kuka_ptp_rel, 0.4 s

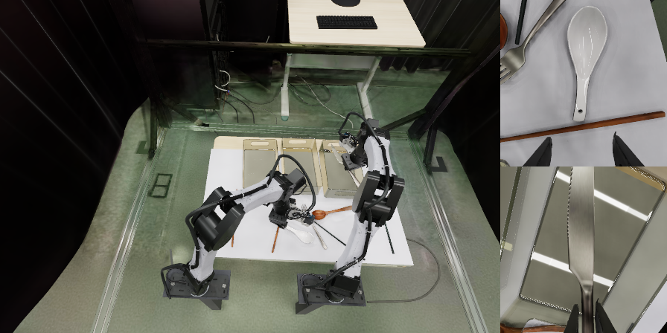R joints -14 126 113 -68 -3 -34, 454 -331 100, 18 3 -98, 35 -93 3, 14. L joints -47 110 81 -57 14 67, 228 -67 67, -12 -22 -97, -91 41 2, 51. Camera -154 48 981, 56 2 -83, 4 -100 0

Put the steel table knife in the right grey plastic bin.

R: PTP_REL {A1 -0.22, A2 0.99, A3 -4.30, A4 5.29, A5 -0.15, A6 -0.34}
R: GRIP(0.0)
L: PTP_REL {A1 -0.45, A2 2.72, A3 -1.53, A4 4.34, A5 0.48, A6 0.73}
L: GRIP(50.4)
